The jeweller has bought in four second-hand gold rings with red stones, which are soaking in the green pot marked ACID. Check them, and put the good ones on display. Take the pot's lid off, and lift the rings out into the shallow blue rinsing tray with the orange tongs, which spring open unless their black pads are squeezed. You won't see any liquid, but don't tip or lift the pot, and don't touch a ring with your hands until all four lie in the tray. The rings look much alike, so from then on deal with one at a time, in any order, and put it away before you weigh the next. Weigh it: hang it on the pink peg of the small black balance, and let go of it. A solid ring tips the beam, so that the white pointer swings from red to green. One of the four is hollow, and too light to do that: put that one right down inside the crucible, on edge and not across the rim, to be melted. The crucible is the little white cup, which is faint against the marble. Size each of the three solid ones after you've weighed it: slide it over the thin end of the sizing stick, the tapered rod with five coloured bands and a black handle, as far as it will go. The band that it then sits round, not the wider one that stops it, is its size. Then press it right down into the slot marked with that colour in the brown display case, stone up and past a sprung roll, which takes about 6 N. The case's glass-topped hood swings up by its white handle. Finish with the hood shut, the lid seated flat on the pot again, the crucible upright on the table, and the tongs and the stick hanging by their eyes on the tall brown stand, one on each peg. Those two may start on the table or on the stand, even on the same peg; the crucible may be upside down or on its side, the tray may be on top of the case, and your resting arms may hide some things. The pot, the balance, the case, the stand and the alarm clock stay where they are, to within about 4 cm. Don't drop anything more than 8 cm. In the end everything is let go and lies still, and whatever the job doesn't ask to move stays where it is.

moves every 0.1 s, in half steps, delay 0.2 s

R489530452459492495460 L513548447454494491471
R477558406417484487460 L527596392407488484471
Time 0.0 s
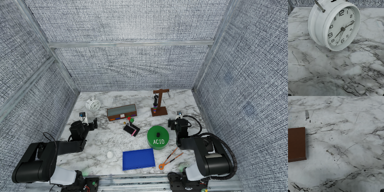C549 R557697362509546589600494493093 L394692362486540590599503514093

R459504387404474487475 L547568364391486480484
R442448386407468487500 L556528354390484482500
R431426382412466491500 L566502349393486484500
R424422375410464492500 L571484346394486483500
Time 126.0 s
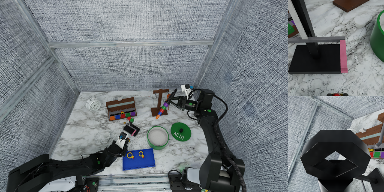C549 R531633357411512544530588536020 L470690323545545577586503448012

L514470505507502490490
L509480502504500493490
L504488501
L501494499
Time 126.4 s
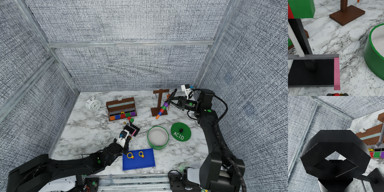C549 R531633357411512544530588536020 L473685324548539578585500447012

hold
hold
hold
hold
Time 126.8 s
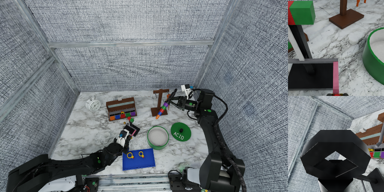C549 R531633357411512544530588536020 L473684325549538579585499447012

L497502500
hold
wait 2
L497504500
hold
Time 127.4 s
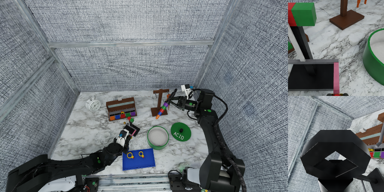C549 R531633357411512544530588536020 L473683325549537579585499448012

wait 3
L501504501
L506504503499502501490
L507502507
L510502509
L510508509
L509514511
L505514510
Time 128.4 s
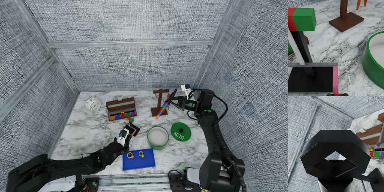C549 R531633357411512544530588536020 L474682325549536579585499448012

L505508507
L507504504
L507502504
L507502504
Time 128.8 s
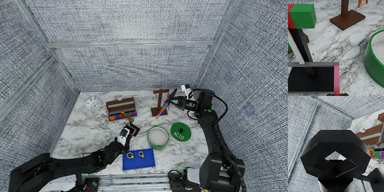C549 R531633357411512544530588536020 L474684326548538579586499448012

L506504503
L506504503
L504500501
L503496503
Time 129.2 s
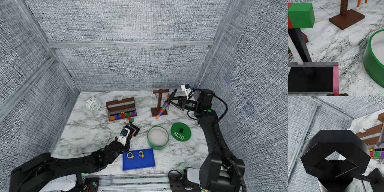C549 R531633357411512544530588536020 L474684326549539578585499448012

L501494501
L501496501
hold
hold
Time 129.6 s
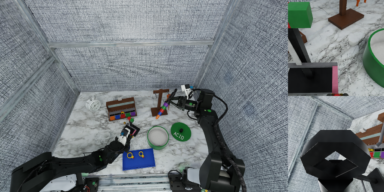C549 R531633357411512544530588536020 L475684327549538578585499447012

hold
hold
L506498508501500499490
L511498518504500498490
L517500526
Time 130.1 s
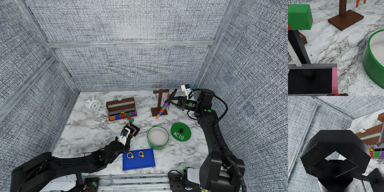C549 R531633357411512544530588536020 L475684327550538578585499447012

L517504529
L512512522
L506522514500500500490
L503518505
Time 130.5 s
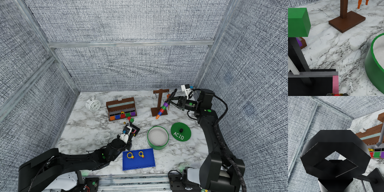C549 R531633357411512544530588536020 L477685331549537579585500447012

L501508501
hold
hold
hold
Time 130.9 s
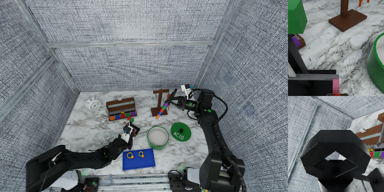C549 R531633357411512544530588536020 L478688332549537579585500447012

L497504500
L497504500
L497504500
L499504499
L499504499
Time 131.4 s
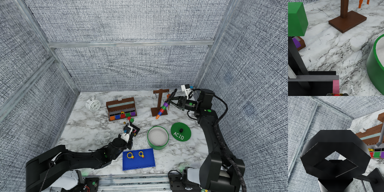C549 R531633357411512544530588536020 L478687332549537579585500447012

L499504499
L499504499
L499504499
L499504499
L499504499
L499504499
L499504499
L499504499
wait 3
L499502499499500501523
L499502499499500501523
L499502499499500501519
hold
hold
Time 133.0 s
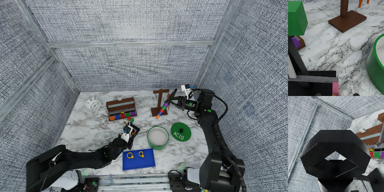C549 R531633357411512544530588536020 L478687332549537579585500447034

hold
hold
hold
hold
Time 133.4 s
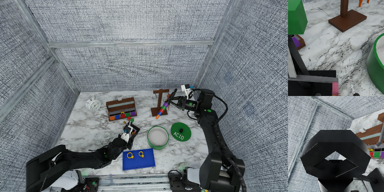C549 R531633357411512544530588536020 L478688332549538579585500447034

hold
L485510481492498506500
L468526463484498515500
L461528454466498526500
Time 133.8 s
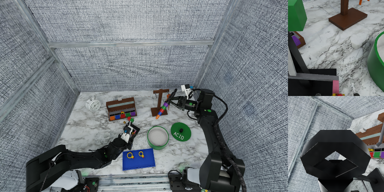C549 R531633357411512544530588536020 L477688332548539578585501447034

L459536453451498537500
L470522462443500540500
L480508468441500539500
L477504469438500539500
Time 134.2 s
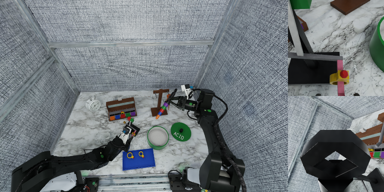C549 R531633357411512544530588536020 L473689327544553573585502447034

L470506468437498540500
L485490487448496531500
L502478504459496525500
L500492503471496517500
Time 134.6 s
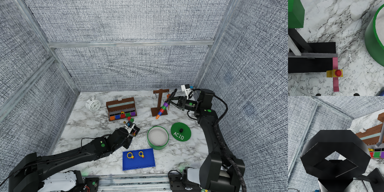C549 R531633357411512544530588536020 L474683327536573557584501446034

L494504495481498512500
L484520485485498511500
L487520488488498508500
L493512493493496505500
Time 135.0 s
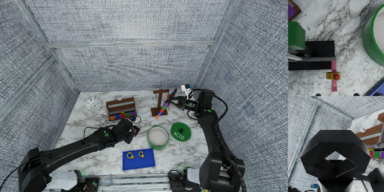C549 R531633357411512544530588536020 L476679328531582549584500446034

L496510499495496503500
L497506500
hold
L503496503
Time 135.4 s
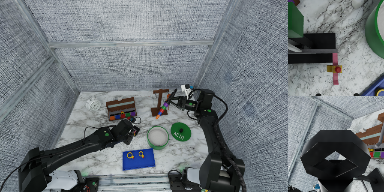C549 R531633357411512544530588536020 L474681327529584546584501446034

L503496503
L503498503
hold
hold
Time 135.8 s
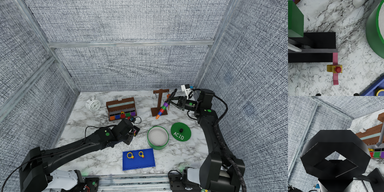C549 R531633357411512544530588536020 L475681327528585545585500447034

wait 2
L505510512509498508500
L510522525519496517500
L516534527519498520500
L524534524519502520500
L522522520515502511500
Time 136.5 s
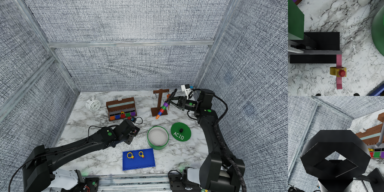C549 R531633357411512544530588536020 L475684329523585547586506449034

L521512519513504504500
L514510518510504501500
L509514516507502501500
L503514511504502504500
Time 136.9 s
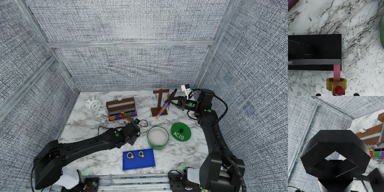C549 R531633357411512544530588536020 L477690331518585550585513449034

L500510506504502504500
L499502504504502504500
L499500504506502503500
L499500504506502503500
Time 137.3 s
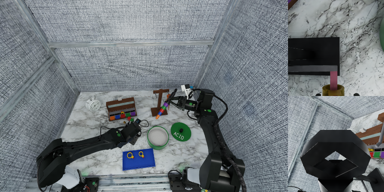C549 R531633357411512544530588536020 L478692332518584550585513449034

L499500504506502503500
hold
L497502500
L497504497
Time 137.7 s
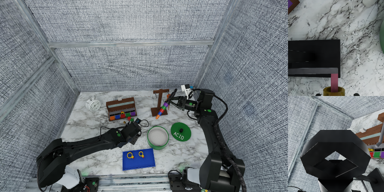C549 R531633357411512544530588536020 L479691332518584552585514449034

L496506496
L496506496
L496506496
hold
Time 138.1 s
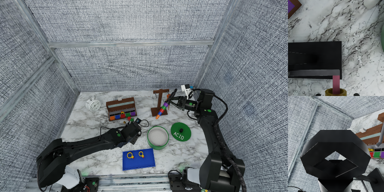C549 R531633357411512544530588536020 L478691333518583553584515449034

hold
hold
hold
L500498500499500499466
L500498500499500499466
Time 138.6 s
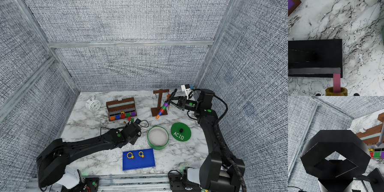C549 R531633357411512544530588536020 L478692332517583553584515449034

L501498499499500499485
L500502497497502500489
L500500497497502500489
L500500497497502500489
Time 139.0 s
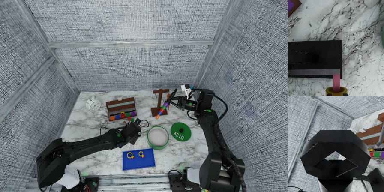C549 R531633357411512544530588536020 L478691333518583553584515448012

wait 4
L502490491488502489490
L503480484479504476490
L496474480479502476490
L490468481488498478490
L483474474495496488490
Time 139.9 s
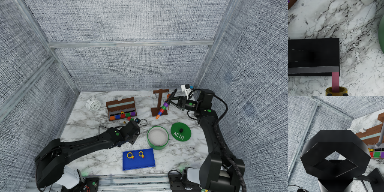C549 R531633357411512544530588536020 L478691332522585548584508447012

L474486469498494493490
L478488459495494490490
L485484451495494485490
L523452456491500465490
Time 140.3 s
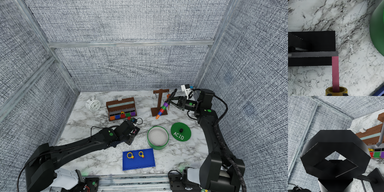C549 R531633357411512544530588536020 L475687328527586544584501446012

L555426463489504447490
L594388485496514429490
L623360503505522416490
L640338521519528410490
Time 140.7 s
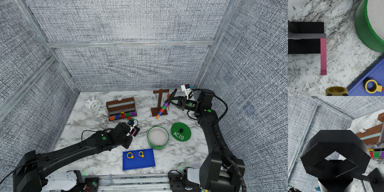C549 R531633357411512544530588536020 L476682321539583538583486446012

L646318535529532408490
L630328544532528416490
L614346546533526427490
L586386545526518448490
